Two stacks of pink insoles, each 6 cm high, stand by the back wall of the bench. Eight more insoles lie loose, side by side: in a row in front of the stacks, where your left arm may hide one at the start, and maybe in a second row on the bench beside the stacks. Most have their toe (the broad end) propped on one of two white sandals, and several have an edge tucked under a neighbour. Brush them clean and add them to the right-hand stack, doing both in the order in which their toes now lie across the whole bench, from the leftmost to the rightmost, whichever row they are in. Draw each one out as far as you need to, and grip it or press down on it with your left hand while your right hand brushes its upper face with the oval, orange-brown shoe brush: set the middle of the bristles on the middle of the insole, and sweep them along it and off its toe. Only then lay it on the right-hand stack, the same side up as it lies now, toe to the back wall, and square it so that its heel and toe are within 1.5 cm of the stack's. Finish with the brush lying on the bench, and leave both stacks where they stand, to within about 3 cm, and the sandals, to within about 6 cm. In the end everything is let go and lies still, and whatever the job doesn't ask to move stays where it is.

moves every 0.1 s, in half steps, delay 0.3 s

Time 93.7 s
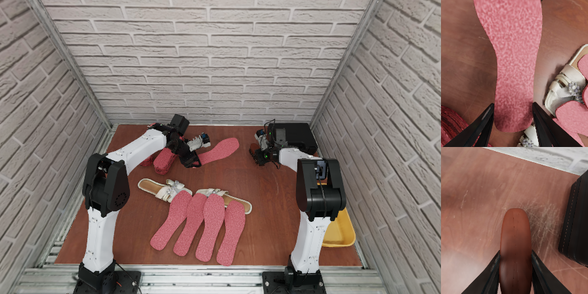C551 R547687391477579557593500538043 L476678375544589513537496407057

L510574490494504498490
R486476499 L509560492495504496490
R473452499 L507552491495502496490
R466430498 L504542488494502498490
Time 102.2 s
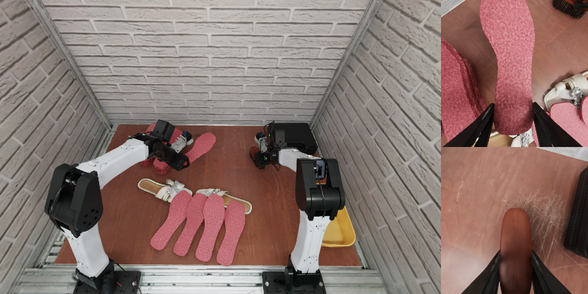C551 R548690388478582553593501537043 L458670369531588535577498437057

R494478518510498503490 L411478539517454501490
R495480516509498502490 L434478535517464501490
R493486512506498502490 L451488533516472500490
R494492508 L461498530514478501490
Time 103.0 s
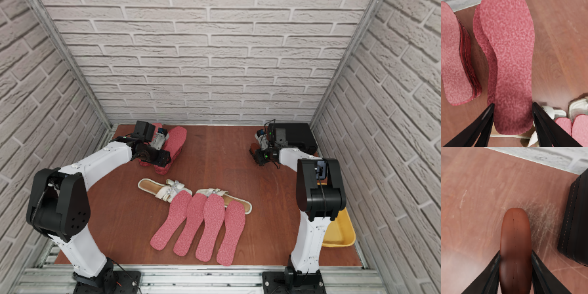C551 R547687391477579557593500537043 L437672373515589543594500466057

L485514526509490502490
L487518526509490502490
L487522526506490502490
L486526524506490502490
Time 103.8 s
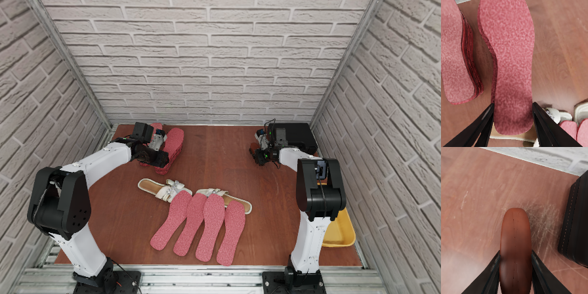C551 R547686391477579557593500538043 L435675373514589543595500469057

L487508523509492502490
L489508524509492502490
R500504497 L490506523509492502490
L494504518507494501490
L496500512504496501490
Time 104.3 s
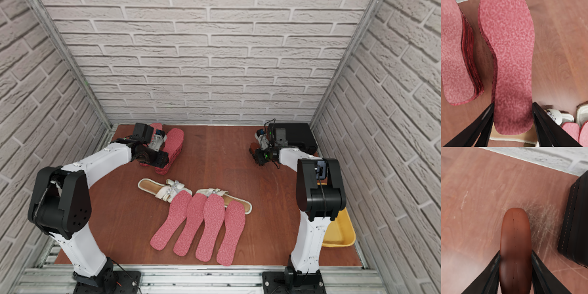C551 R547686391477579557593500538043 L434675374513589544595501470057

R501504498 L498496509
L499496504
hold
L502496501
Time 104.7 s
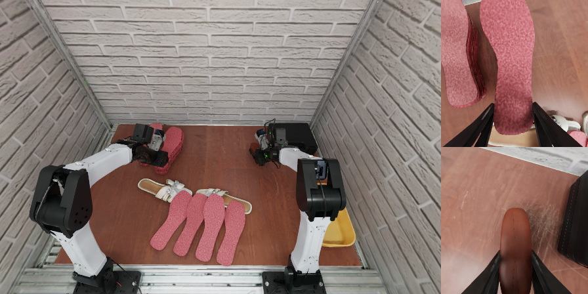C551 R547686391477579557593500538043 L433676376512588546596502472057

L502496501
L502496501
L502496501
L502496501
L502496501
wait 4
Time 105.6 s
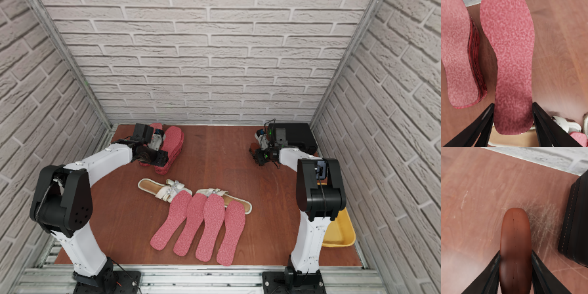C551 R547686391477579557593500538043 L433676376511588547596502473057

hold
L500506497502504501490
L502510497503510502490
L501510498503508502519
L500510497503506502519
L498510496502504504514
L498512493
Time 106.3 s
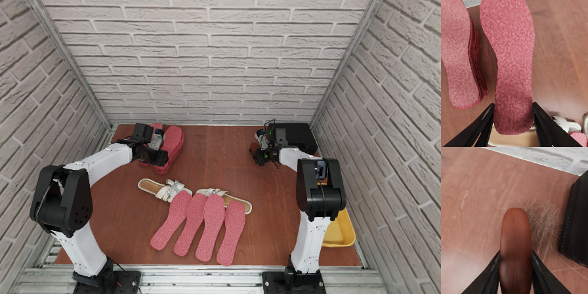C551 R547686391477579557593500538043 L433676377511587547596503471061

L498512493
L501512493
L499480489
L498444486
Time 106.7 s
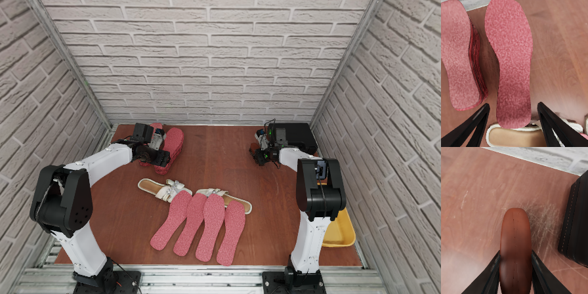C551 R547686391477579557593500538043 L433676377511587548595504471074

L503442461502504501500
L510440439506506502500
L515456420508508503500
L517482407503508505500
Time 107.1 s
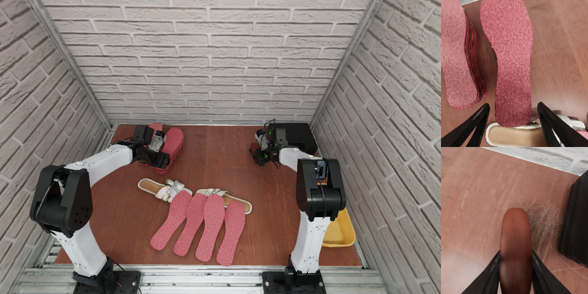C551 R547686391477579557593500538043 L433677375511588546595504469074

L519498411503508505500
L517498417506508505500
L515492423509506505500
L517486427510506503500
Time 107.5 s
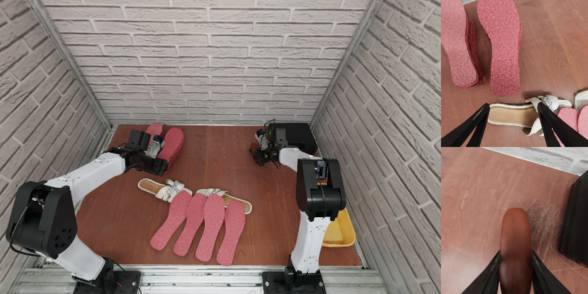C551 R547686391477579557593500538043 L434673360511588545594506465074

L517488427512504501500
L517492424510502503500
L515496423509502502500
L514496424509502502500
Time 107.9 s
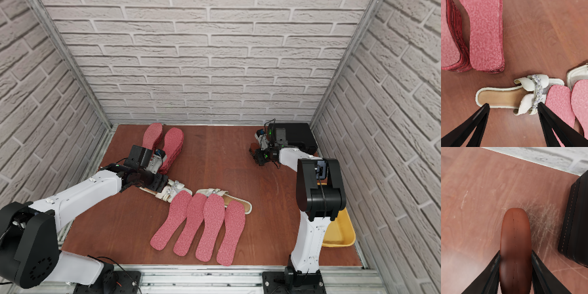C551 R547686391477579557593500538043 L437675348511588546591509460074

L512498423508500503500
L511500422508500503500
L510504419505500504500
L503508416503498505500
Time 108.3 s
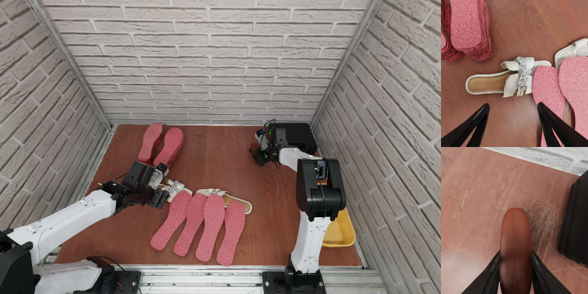C551 R547686391477579557593500538043 L440676334512587547589512456074

L501514414501496506500
L498520415502496507500
L490516444501492506500
L487518452499490504500
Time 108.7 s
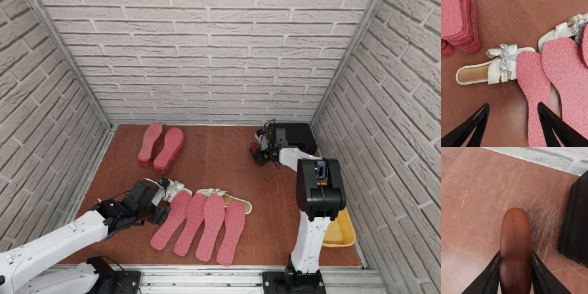C551 R547686391477579557593500538043 L444677321514586550586515451074

L487516459500486503500
L492520453502488501500
L492512465502490501500
L486510476502488501500
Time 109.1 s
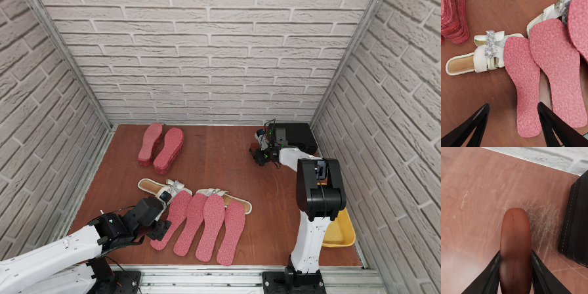C551 R547686391477579557593500538043 L445680310513586550585517449074

L488508480502488501500
L487512477502490501500
L489510479502492501500
L487508484503492502500
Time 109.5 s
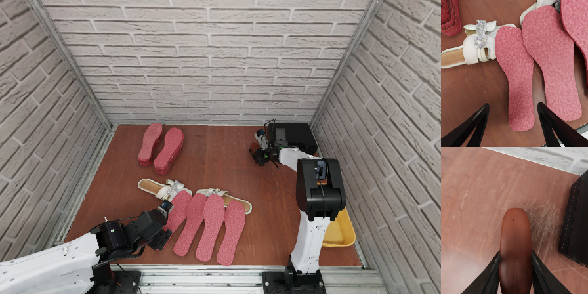C551 R547687391477579557593500538043 L446682305513586550585516450074

L488506486503492502500
L488506486503492502500
L487508484502492504500
L485506490502492504500
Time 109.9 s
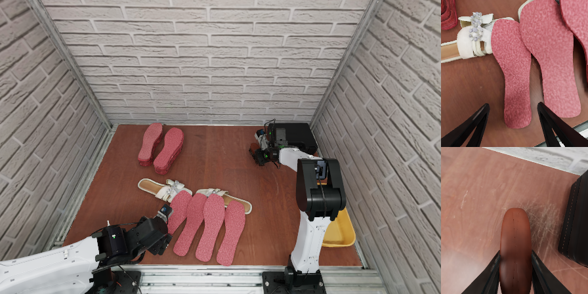C551 R547687391477579557593500538043 L447684302513586550585516450074

L484504495502492504500
L483502499502494504500
L484502498502494504500
L484502498502496504500
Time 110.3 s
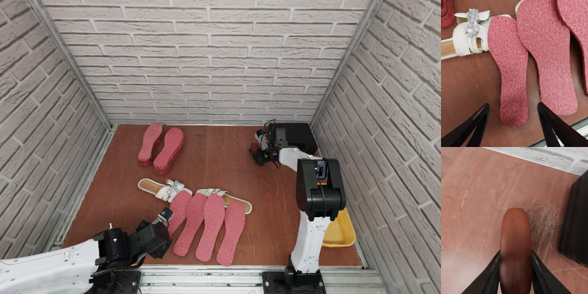C551 R547687391477579557593500538043 L447685300513586550586516451074

L486500499502496504500
L487500500
L492498501
L496500499
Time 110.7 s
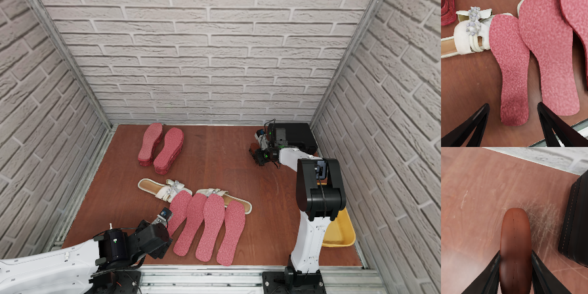C551 R547687391477579557593500538043 L446686299512586550586517452074

hold
hold
hold
hold
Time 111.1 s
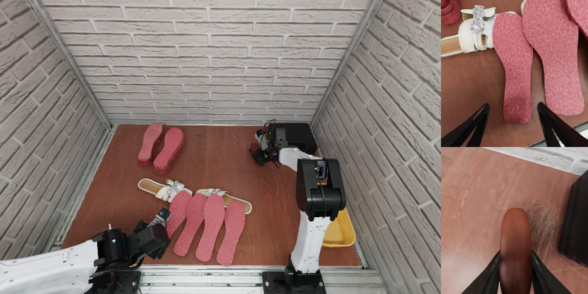C551 R547687391477579557593500538043 L445685299510585551586518453074

L497524485498498499500
L492548471497498495500
L491552475497498495500
L498536493501496493500
L514516508504496488500
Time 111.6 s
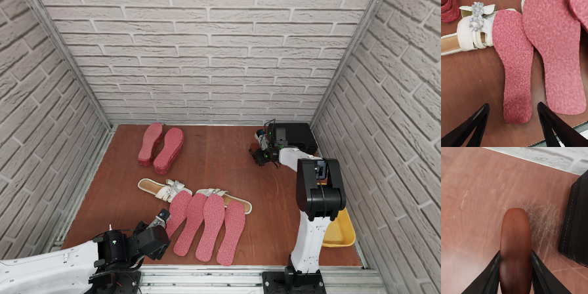C551 R547687391477579557593500538043 L444689297509586550586519452074

L517514511503496490500
L514512508502498494500
L508508506
L502508501
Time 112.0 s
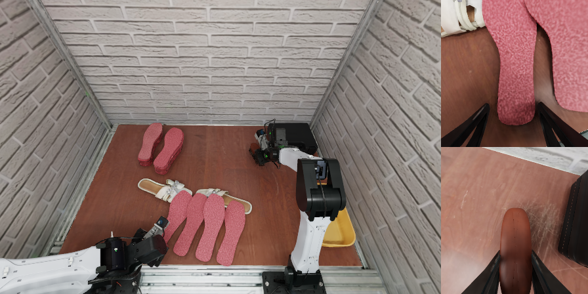C551 R547687391477579557593500538043 L443694295511586550587517453074

L498508499
L496508499
L496508499
L497508498497500500471
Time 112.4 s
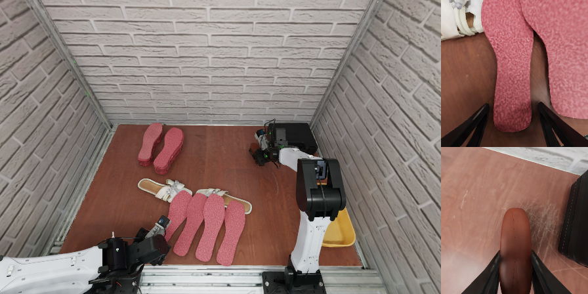C551 R547687391477579557593500538043 L444694296513585552587515453074

L495506496497500500471
L495506496497500500485
L495506496498500503490
L495506496498500503490
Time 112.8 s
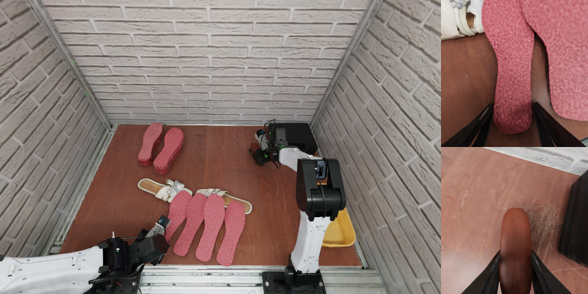C551 R547687391477579557593500538043 L444695296513585552588515454059

L495504496498502503491
L493502489499498502490
L488498483499494502490
L483496479499492502490
L477496477499490502490
L475492477499488502490
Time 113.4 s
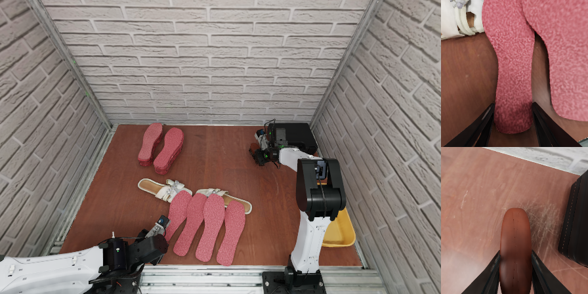C551 R547687391477579557593500538043 L444695296512584552588515455056

L475490480500486503490
L477484487502484501490
L477476494501484498490
L484456518501486493490
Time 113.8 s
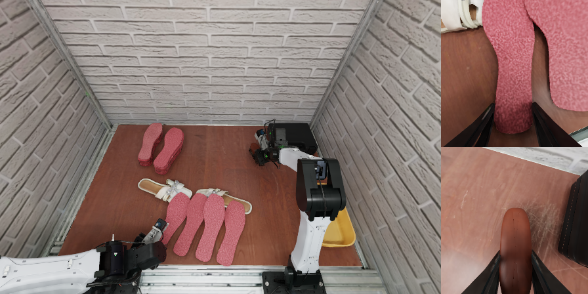C551 R547687391477579557593500538043 L442694292511585552589515457056

L492440539499490489490
L502426555498496486490
L514424557497506485490
L524422554497516485490
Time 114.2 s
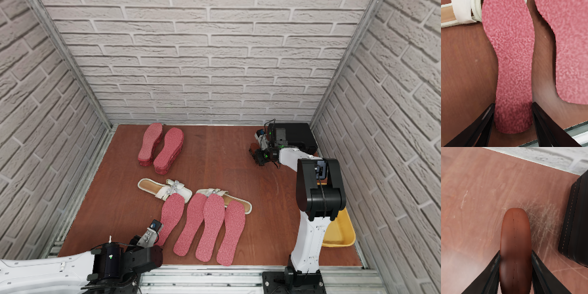C551 R547687391477579557593500538043 L438691294508585552593513465056

L528422552498520483490
L530440533500520487490
L530458516501520488490
L529474505502518491490
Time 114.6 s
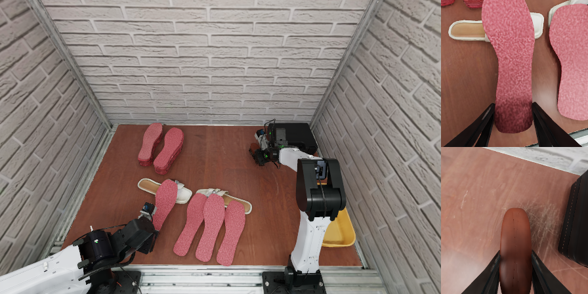C551 R547687391477579557593500538043 L436682303510585551595506470056

L525474504503512492490
L522474507506508492490
L521472509506506492490
L518474509506504492490
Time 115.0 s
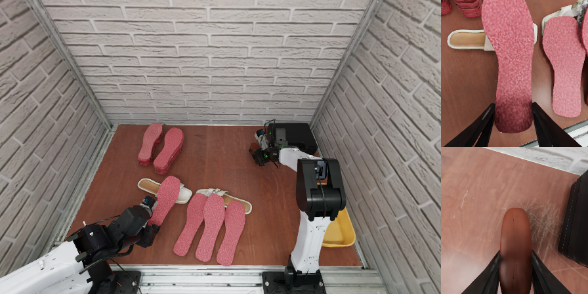C551 R547687391477579557593500538043 L438680304514586548593504465056

L514480508505504494490
L508490506
L505496504
L505498504
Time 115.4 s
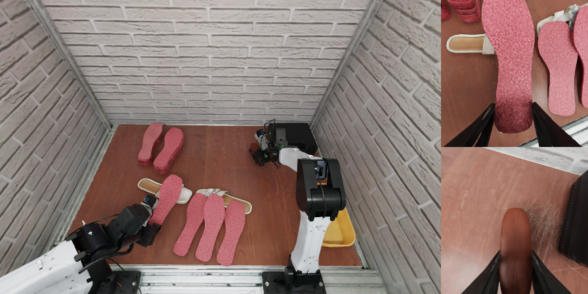C551 R547687391477579557593500538043 L439678305517585549593503463056

L505496504
L503496502
hold
hold
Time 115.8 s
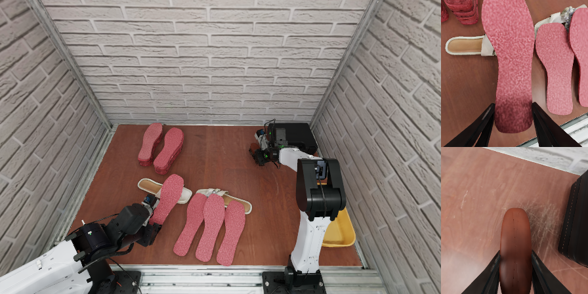C551 R547687391477579557593500538043 L440677305518585549592502462056

hold
L513492526501508496490
L530486549501518493490
L544480570501528488490
L556482575504538485490
L561482574504544485490
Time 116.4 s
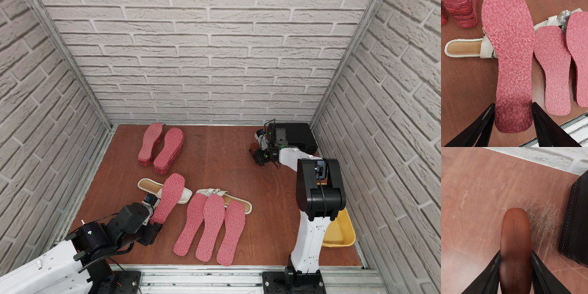C551 R547687391477579557593500538043 L441676308520585549592501461056

L564480574504544488490
L566482575505544491490
L561488574505542494490
L554494570504540495490
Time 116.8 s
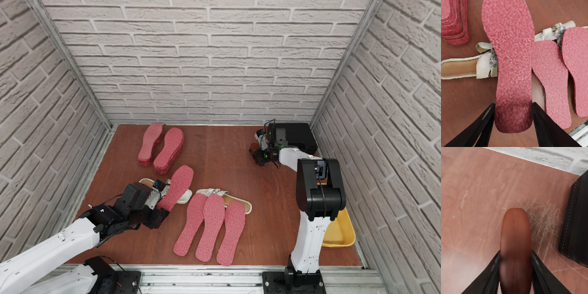C551 R547687391477579557593500538043 L447676321529585543586497448056

L551498571501540496490
L550500570500538497490
L548500568500538497490
L547502563498538499490
